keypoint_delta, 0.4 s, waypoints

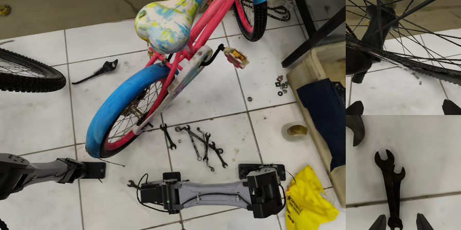R 8 833 -107, 0 100 2, -6 -2 100, 36. L -654 579 219, 1 55 83, 100 0 -1, 92. Camera 881, 1 98 21, 100 -1 0

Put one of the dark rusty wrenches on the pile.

R498499497505499497503501497 L500500500
